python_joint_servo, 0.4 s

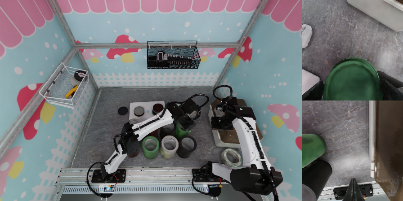R joints -8 70 74 -82 0 0, 218 -334 203, 21 -3 -98, -14 -99 0, 0. L joints -61 128 130 -61 -1 0, 271 -179 182, 26 -46 -85, -87 -50 0, 87. Camera -115 47 878, 63 0 -78, -1 -100 0
right.servo_j([-0.140, 1.216, 1.299, -1.439, -0.006, -0.007])
right.gripper.move(0.000)
left.servo_j([-1.070, 2.231, 2.276, -1.057, -0.013, -0.008])
left.gripper.move(0.087)

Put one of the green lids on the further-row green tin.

left.servo_j([-1.071, 2.239, 2.265, -1.056, -0.012, 0.000])
left.gripper.move(0.086)
